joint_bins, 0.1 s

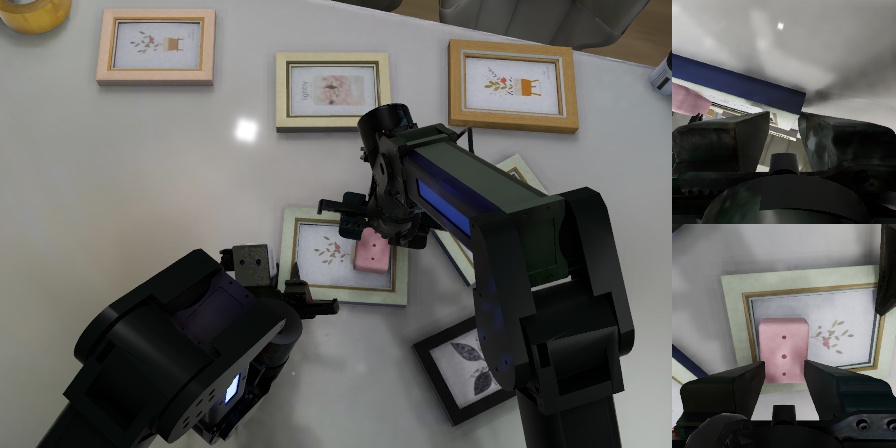R joints 16 151 103 -39 -5 24, 438 -93 33, 1 10 -99, 10 99 10, 35. L joints -41 156 54 68 -22 -35, 393 25 17, 82 -17 -55, 1 96 -29, 24. Camera 153 -13 846, 35 -3 -94, 2 -100 4

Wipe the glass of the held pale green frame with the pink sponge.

126 121 125 123 127 126 73 128 128 128 128 128 128 0
